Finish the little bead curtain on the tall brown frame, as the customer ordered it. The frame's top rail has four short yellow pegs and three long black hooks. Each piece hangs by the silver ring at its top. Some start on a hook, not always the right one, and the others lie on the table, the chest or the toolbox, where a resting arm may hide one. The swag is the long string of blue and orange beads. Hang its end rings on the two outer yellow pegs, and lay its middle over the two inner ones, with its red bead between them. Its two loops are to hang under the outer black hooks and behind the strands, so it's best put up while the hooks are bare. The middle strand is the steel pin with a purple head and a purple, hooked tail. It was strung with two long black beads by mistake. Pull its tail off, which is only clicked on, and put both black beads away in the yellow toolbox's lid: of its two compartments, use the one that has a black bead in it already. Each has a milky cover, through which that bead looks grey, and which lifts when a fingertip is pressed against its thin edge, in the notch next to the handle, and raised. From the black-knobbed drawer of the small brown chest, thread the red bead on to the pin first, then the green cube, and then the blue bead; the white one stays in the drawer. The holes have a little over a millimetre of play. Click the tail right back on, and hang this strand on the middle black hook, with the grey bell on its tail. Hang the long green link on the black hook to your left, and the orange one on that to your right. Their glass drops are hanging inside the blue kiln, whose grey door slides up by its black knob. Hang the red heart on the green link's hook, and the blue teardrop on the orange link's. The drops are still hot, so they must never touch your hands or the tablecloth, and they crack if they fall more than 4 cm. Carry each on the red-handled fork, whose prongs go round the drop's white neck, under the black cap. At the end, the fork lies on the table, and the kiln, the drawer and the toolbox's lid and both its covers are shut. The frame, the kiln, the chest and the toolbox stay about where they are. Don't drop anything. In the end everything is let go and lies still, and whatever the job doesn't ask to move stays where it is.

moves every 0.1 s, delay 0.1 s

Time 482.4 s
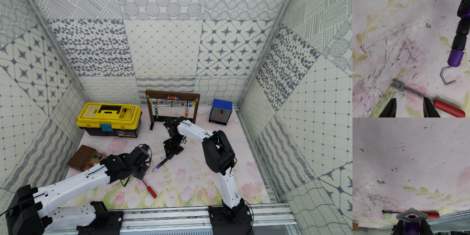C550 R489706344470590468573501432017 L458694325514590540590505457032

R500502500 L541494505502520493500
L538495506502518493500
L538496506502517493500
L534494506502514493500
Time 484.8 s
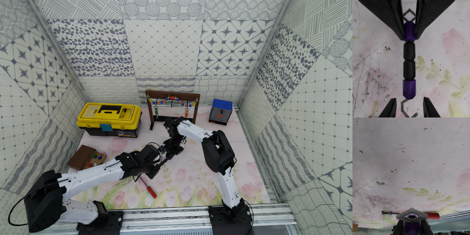C550 R489706344470590468573501432017 L475698328532588534574500432032

hold
L500502501495499495500
L500504503490498490500
L501506505487497486500
L502508503486498485500
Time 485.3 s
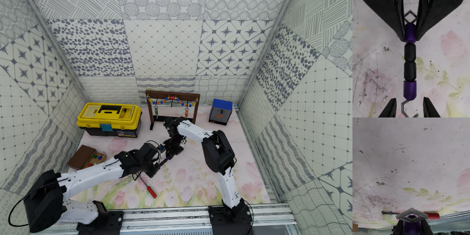C550 R489706344470590468573500432017 L475698329536588531575493434032

L506512497489500489500
L507515493492501493500
L507516492495501497500
L505515495496500499500
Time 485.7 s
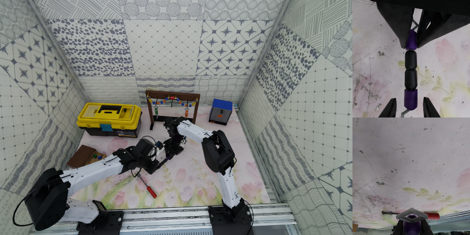C550 R489706344470590468573500432017 L477699331545586525574480435032

L503515496
L502516497
L501513496
L499511495
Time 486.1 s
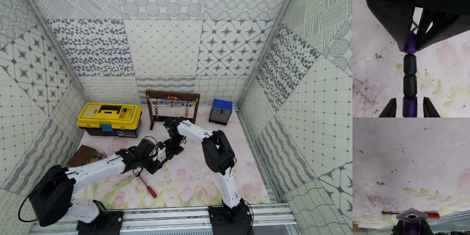C550 R489706344470590468573500432017 L478701332546586524574479436032

L498510494
L498509493
L497510493
L497510493497500501493
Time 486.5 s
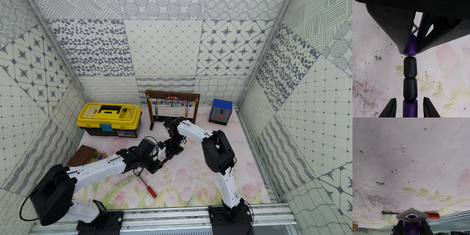C550 R489706344470590468573500432017 L478702332546585525574479436032

L498508494498500500493
L499505496499500500486
L500502498499500500486
L501499500500500500487
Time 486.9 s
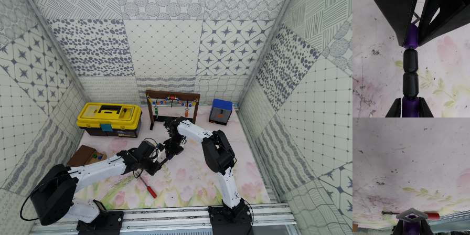C550 R489706344470590468573501432016 L478704330546586523574478437019

L500499501500500500490
L500499501500500500493
L500499501500500500493
hold
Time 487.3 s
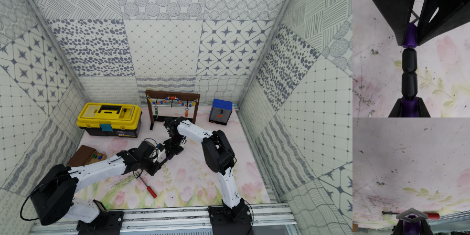C550 R489706344470590468573501432016 L478704330546586523574477437017

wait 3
L499499499
L497498497
L495498495
L493498493
L491498492
L490498490
L489499489
R502501501 L488500488
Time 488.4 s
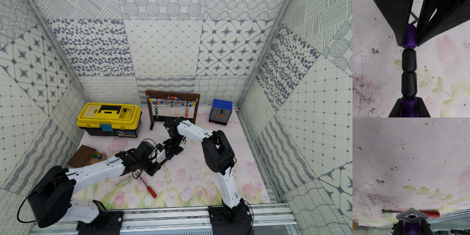C550 R489706343469589467573501432016 L477703329546585524574477436017

R503501502 L489500489
R503501502 L488501488
R503501502 L488500489
L489498490
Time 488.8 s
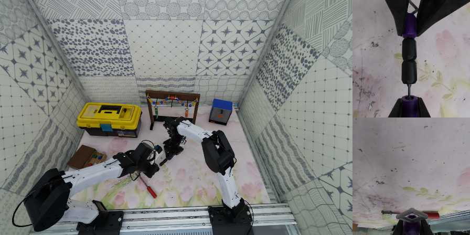C550 R489706344470590468573500432016 L475703327546586523574477437017

L489498490
R498499498 L491499492
R498499498 L493500494
R498499498 L495500496
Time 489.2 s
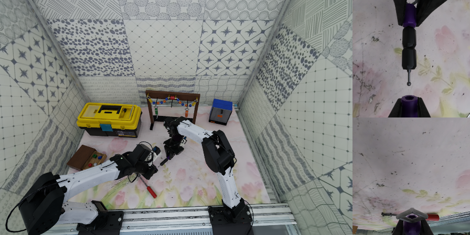C550 R490707344471590469573500432017 L473703325546586523574477436017

R498499498 L496500496
R498499498 L496500496
R498499499 L496500497
R498499499 L496500497
L497500498
hold
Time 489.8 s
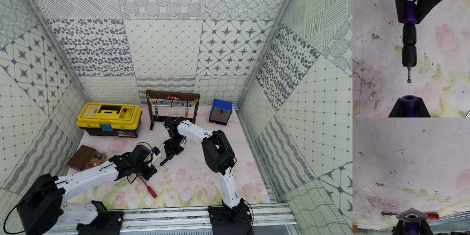C550 R490707344470590468573500432016 L473703324546586523574477437017

hold
hold
hold
R498498502504501504490 L487503506502500501490
R497496503508503507490 L473507512504500502490
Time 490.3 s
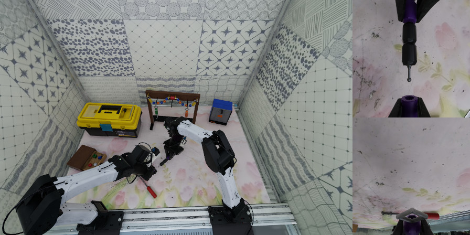C550 R489707344470590468573500432017 L472703324546586522574477436017

R495493504512504509490 L463509516506500503490
R491484510516505512490 L461509519507502504490
R487479515519506514490 L463508518508504504490
R486481516519506514490 L466507517508506503490
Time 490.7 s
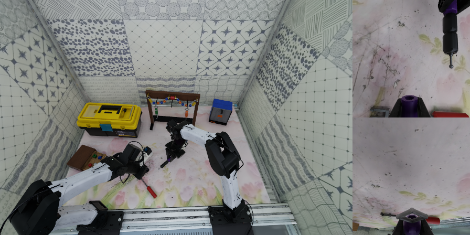C550 R490708342464590475571509430017 L460706328541587527577482439017

R486484515518506514490 L466507517509506503490
R486484517518507514490 L466506518509507503490
R486484517518506514490 L467506518509507503490
R486481517519506514490 L467507518510507503490
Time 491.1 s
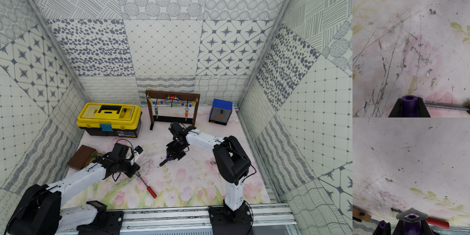C550 R489707343454588488564524428017 L446710332537588531578489438017

R485480518521506515490 L467509518510507503490
R485479518521506514490 L468510517509507503490
R484477519523507515490 L477516515507507502490
R483475522524508516490 L486521511506507501490
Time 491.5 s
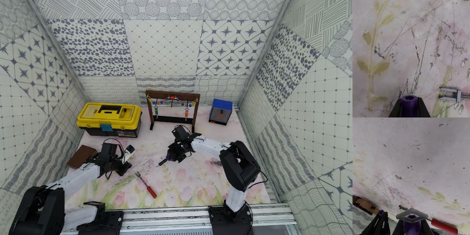C550 R488706344444583501557540428017 L434713336533587537578497437017

R485477521521507514490 L495518507504506500490
R484474522523508515490 L500514507504505499490
R484472523525509517490 L502510509505504499490
R484470521527510518490 L502508508504503499490
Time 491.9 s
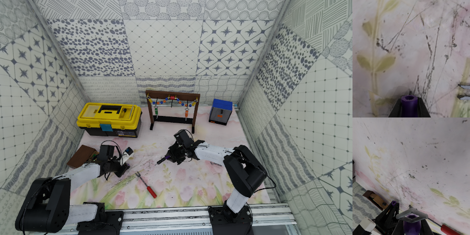C550 R487705345436575515548555431017 L431719337533587537575499434017

R484466524529510520490 L501505505502502499490
R482462527531511521490 L501501506
R483459528532511522490 L501500504
R485459525526509519490 L501501504
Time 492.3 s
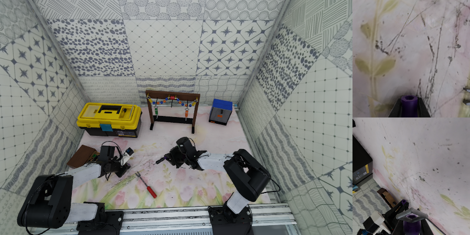C550 R485705346428561534534573441016 L431720337534586538574500433017

R486458524526509519490 L501501503
R487461523526510519490 L501500503
R490469518522509516490
R491471516521509516490
